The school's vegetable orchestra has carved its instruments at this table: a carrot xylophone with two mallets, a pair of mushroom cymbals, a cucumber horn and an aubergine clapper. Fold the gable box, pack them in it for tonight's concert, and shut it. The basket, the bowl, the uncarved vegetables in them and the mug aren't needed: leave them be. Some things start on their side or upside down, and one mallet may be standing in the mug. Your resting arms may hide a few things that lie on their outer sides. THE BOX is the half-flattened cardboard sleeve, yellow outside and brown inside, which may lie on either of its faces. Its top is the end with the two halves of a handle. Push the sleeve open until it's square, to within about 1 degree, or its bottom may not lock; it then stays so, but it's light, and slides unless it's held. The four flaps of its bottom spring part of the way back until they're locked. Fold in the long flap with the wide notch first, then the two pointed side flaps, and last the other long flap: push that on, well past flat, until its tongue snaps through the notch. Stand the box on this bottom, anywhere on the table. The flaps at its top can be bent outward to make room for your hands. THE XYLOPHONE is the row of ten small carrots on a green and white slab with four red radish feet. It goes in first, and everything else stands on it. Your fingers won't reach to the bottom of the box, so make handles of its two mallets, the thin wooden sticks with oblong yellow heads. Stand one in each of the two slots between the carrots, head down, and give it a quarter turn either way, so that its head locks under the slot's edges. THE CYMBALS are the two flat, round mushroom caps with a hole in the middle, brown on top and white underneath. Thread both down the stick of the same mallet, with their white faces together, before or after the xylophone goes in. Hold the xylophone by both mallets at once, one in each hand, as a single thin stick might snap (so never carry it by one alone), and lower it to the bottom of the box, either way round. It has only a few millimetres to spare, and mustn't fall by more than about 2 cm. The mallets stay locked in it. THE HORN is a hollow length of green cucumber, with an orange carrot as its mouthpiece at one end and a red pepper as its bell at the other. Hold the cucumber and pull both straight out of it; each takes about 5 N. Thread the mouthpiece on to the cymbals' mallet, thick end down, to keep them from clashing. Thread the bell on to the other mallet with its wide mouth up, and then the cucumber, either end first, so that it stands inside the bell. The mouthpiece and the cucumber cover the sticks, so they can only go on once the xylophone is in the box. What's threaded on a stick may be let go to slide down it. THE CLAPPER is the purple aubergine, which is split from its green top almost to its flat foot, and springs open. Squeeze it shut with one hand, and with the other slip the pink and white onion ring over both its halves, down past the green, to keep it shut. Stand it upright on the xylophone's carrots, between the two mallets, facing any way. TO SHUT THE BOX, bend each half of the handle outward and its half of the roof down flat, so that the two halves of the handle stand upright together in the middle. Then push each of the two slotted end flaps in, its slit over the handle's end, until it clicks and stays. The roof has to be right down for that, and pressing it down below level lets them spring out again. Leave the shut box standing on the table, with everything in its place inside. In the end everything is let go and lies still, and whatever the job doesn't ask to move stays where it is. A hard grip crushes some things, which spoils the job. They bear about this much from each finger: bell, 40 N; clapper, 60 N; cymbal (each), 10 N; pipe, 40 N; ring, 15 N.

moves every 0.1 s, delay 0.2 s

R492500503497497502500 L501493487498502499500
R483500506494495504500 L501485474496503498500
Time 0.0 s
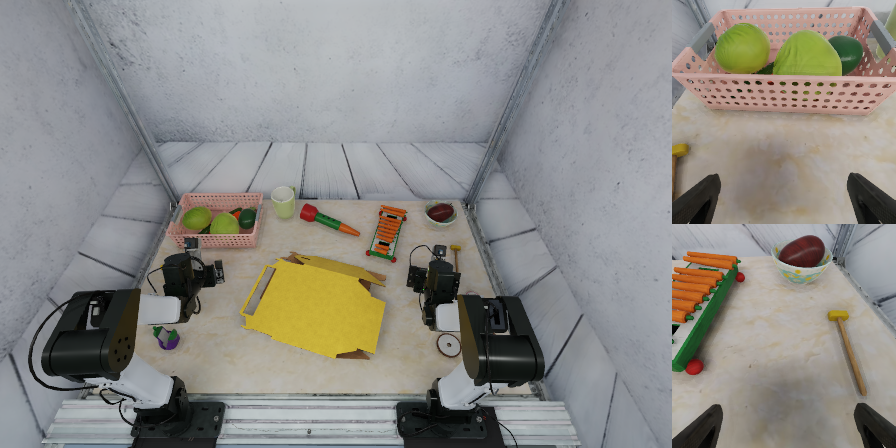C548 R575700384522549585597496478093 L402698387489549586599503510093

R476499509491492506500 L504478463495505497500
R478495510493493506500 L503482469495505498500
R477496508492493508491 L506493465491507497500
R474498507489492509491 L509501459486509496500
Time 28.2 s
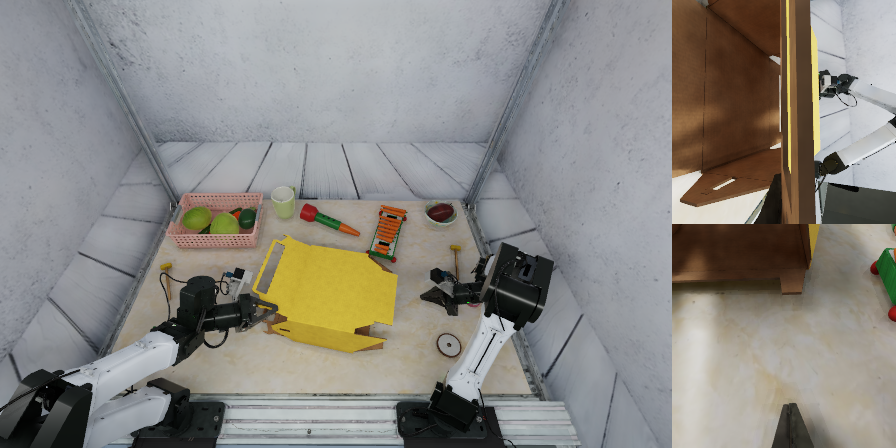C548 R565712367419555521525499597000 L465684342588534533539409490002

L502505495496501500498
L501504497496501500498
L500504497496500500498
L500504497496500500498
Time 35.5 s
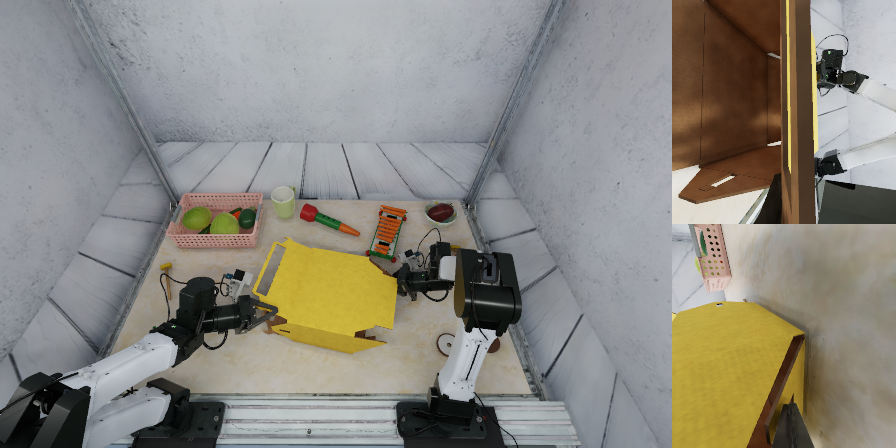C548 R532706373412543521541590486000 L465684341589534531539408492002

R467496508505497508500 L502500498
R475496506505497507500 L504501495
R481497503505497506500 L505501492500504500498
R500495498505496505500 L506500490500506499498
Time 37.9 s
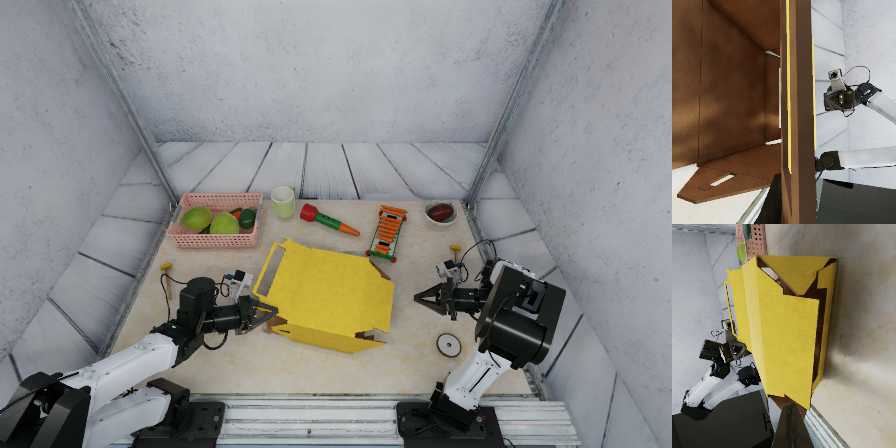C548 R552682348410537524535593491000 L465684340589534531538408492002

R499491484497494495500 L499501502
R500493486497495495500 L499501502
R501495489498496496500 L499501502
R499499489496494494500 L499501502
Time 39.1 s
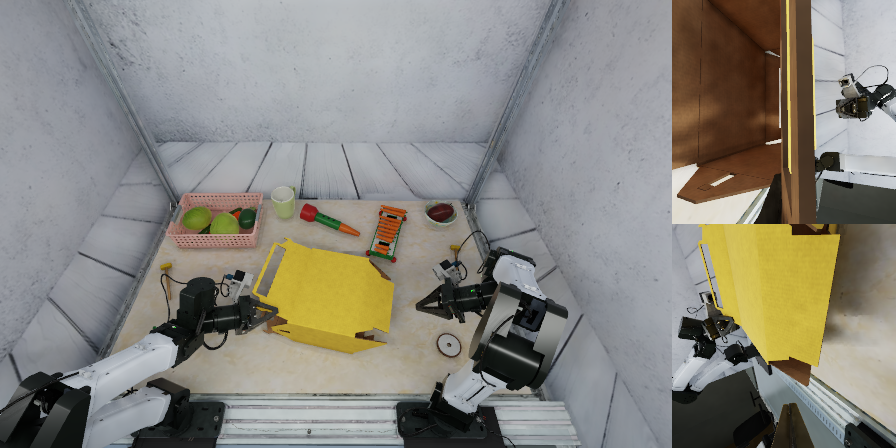C548 R550677340414551508550586488000 L465684340589534531538408492002

R500502498 L499501502
R500502499
L499500502
hold
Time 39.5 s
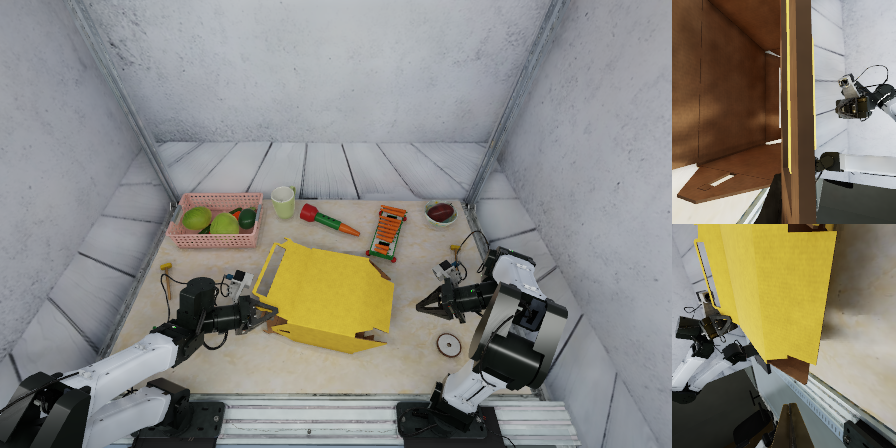C548 R550677339415552507551585487000 L465684340589534531538408492002

L499501502
L499501502
L499501502
L499501502
L499501502
R497501495496495494500 L499501502
R494501489494491488500 L499501502
R492501485492488482500 L499501502
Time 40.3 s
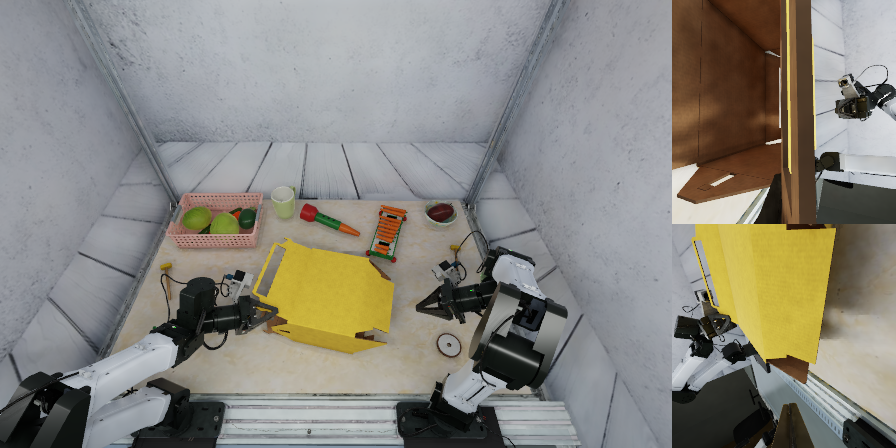C548 R550677339415553505552584487000 L465684340589534531538408492002

R493501481492488479500 L499501502
R495500480493489478500 L499501502
R496501480494489477500 L499501502
R497502480495489476500 L499501502
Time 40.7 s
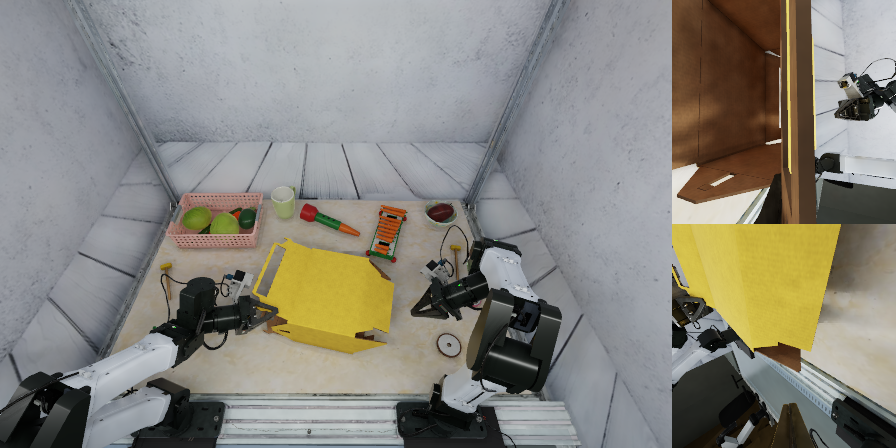C548 R546678335427567489568573491000 L465684340589534531538408492002

R497502480496489476500 L499501502
R498502481498490475500 L499501502
R498501481499490475500 L499501502
R498501482501491475500 L499501502
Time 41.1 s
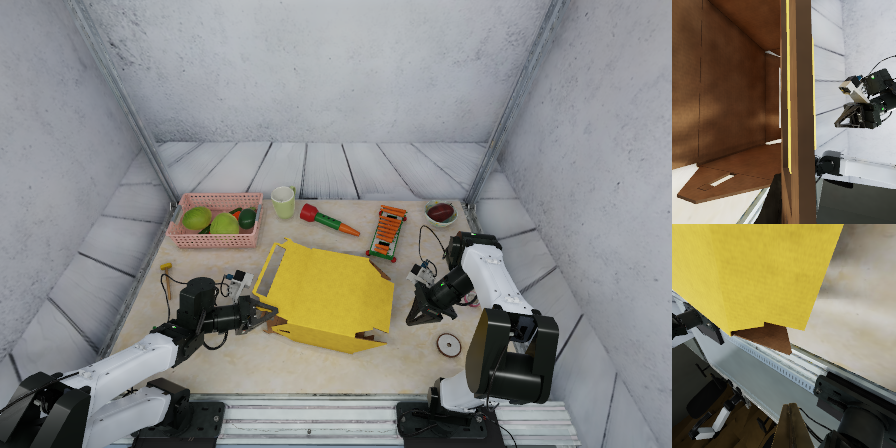C548 R543678328447581475583555500000 L465684340589534531538408492002

R498501482503491475500 L499501502
R498501482505493475500 L499501502
R497501483507494474500 L499501502
R497501484510496476500 L499501502
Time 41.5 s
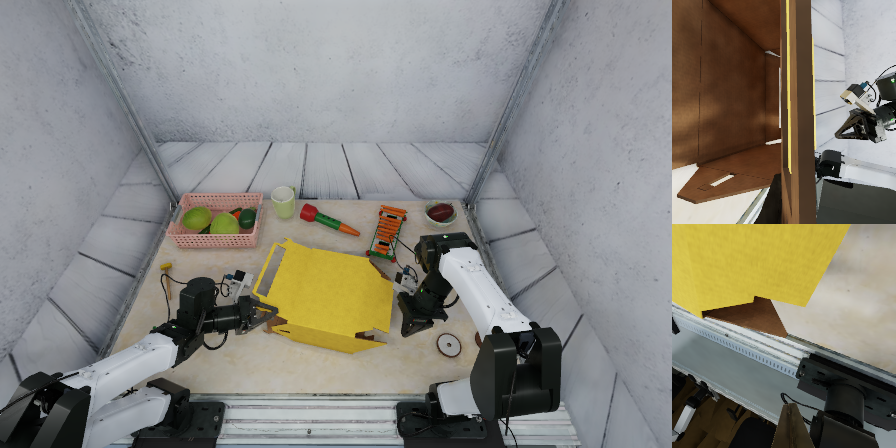C548 R540678321472591468593534515000 L465684340589534531538408492002

R497501485513497477500 L499501502
R497503489518500481500 L499501502
R496505491522502484500 L499501502
R496509496525504488500 L499501502
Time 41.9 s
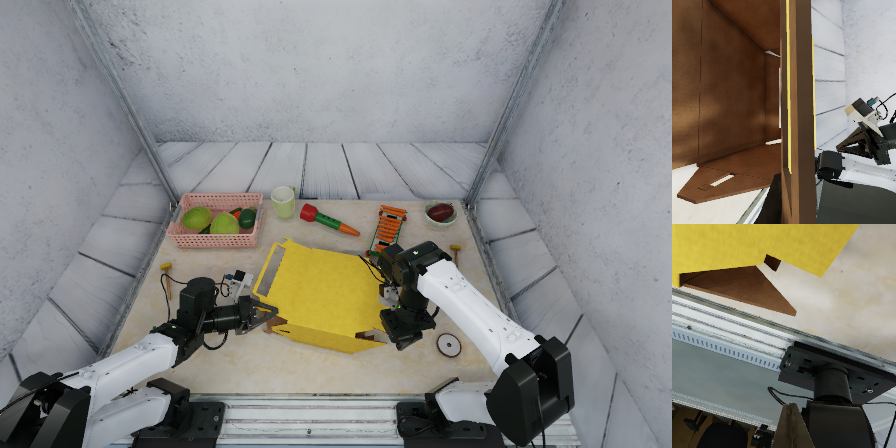C548 R536677313496597475595511530000 L465684340589534531538408492002

R494511501528505492500 L499501502
R492513508530506496500 L499501502
R489514512532506499500 L499501502
R487515516533506502500 L499501502
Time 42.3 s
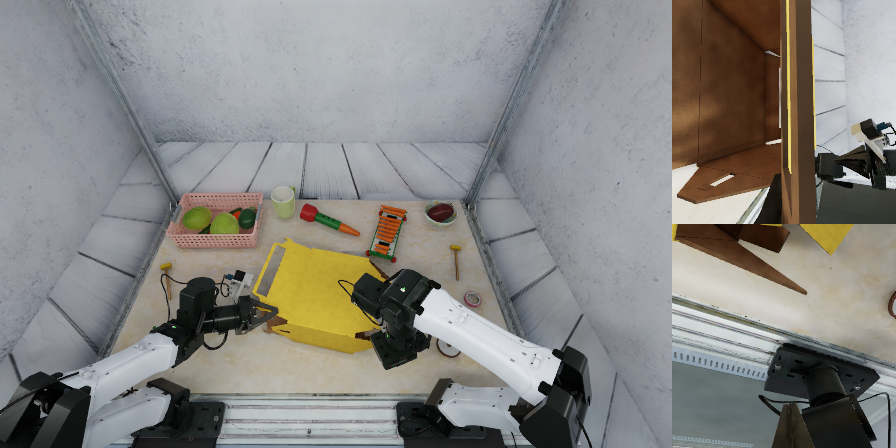C548 R535680307510599496593493536000 L465684340589534531538408492002

R485516519534506505500 L499501502
R484517522534506508500 L499501502
R483517525534505511500 L499501502
R481517526533504514500 L499501502
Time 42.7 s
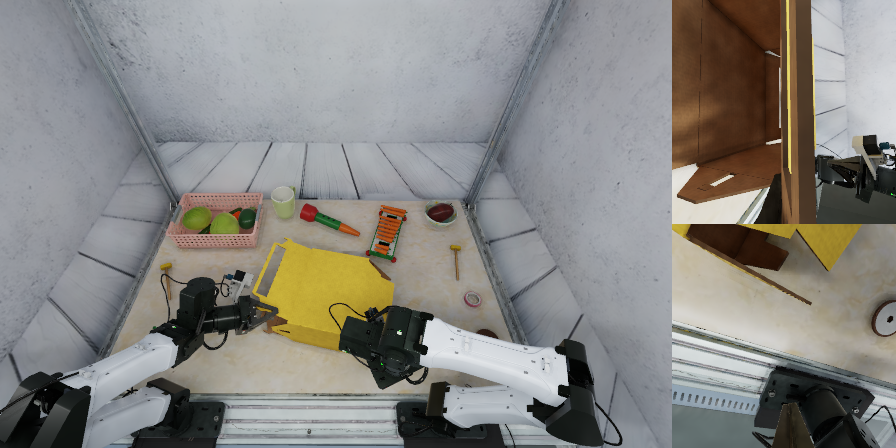C548 R534685307512597522591480536000 L465684340589534531538408492002

R480516527533504517500 L499501502
R478515526532503520500 L499501502
R477514525531502523500 L499501502
R476512524530502525500 L499501502
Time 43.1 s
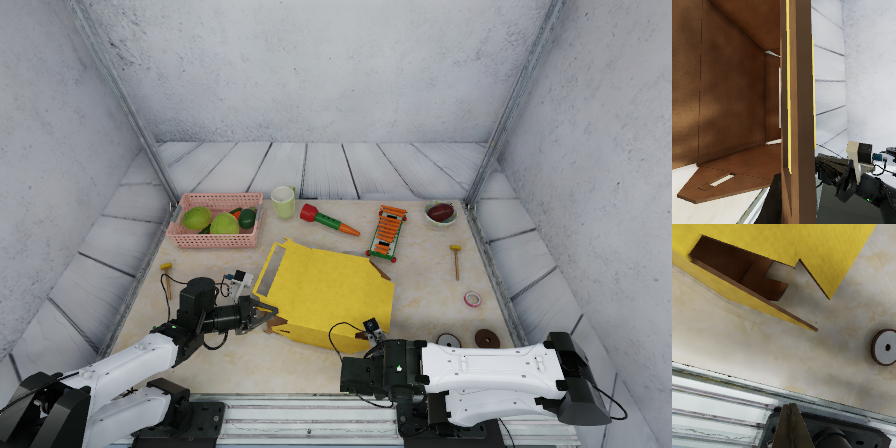C548 R532693311506588547591476532000 L465684340589534531538408492002

R475511523529502527500 L499501502
R474509521527501529500 L499501502
R474508520526501531500 L499501502
R473502523521501529500 L499501502
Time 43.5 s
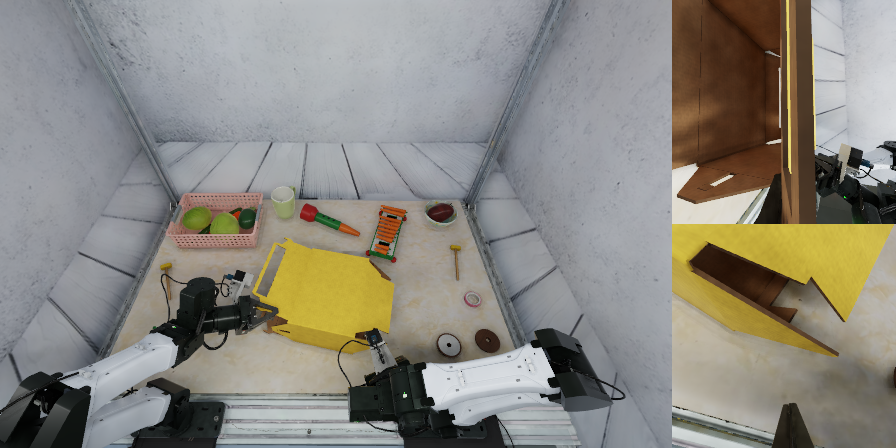C548 R530701315493574566593481531000 L465684340589534530538408492002

R473496527517502526500 L499501502
R471489531513502521500 L499501502
R472486534510501516500 L499501502
R471485534509499511500 L499501502
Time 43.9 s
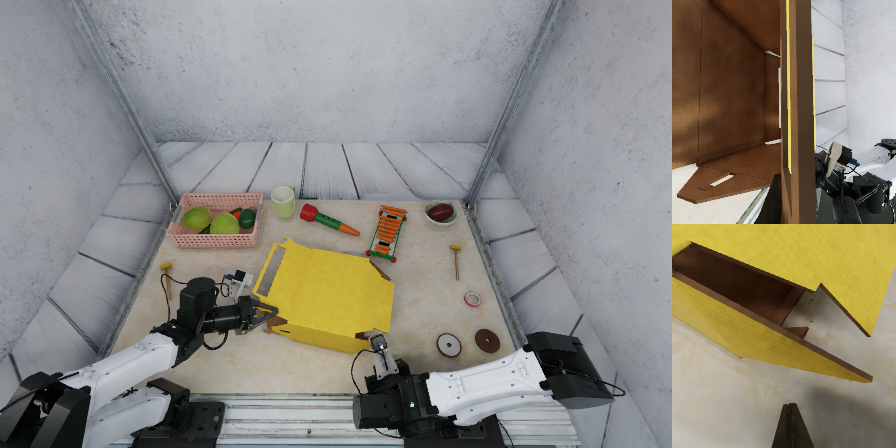C548 R527705321482563576596493528000 L465684340589534530538408492002

R469487533507497509500 L498502502
R465488527506495508500 L499502502
R461487523506495510500
R464483516507496512500
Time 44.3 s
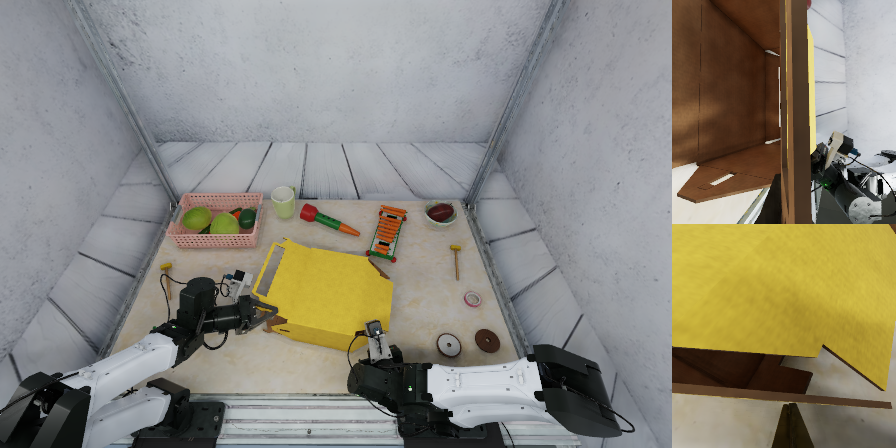C548 R524706330484561577596492526000 L465684341588534532538408493002

R469478513507498515500
R487470508507499516500 L501500498
R505467504507500515500 L501500497
R521466501506501513500 L501500498
